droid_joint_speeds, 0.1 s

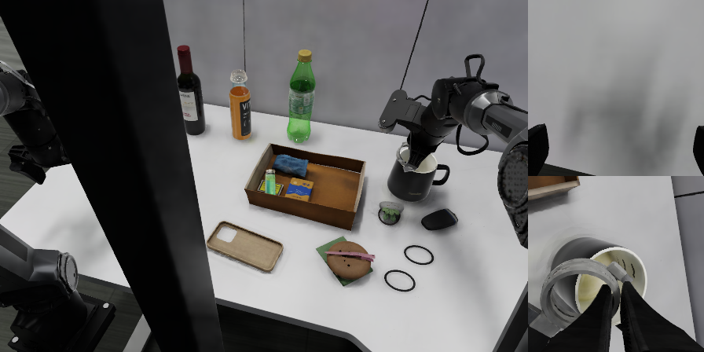R joints 13 109 -83 -7 39 -60, 474 -213 154, 51 7 -86, 84 -26 48, 5. L joints 28 74 -44 -2 53 17, 211 422 131, 15 8 -99, 23 -97 -4, 99. Camera -183 -91 653, 68 20 -70, 29 -96 0

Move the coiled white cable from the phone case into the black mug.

[-0.11, 0.10, -0.14, 0.12, -0.05, -0.38, 1.00, 0.00, 0.00, 0.00, 0.00, 0.00, 0.00, 0.00]
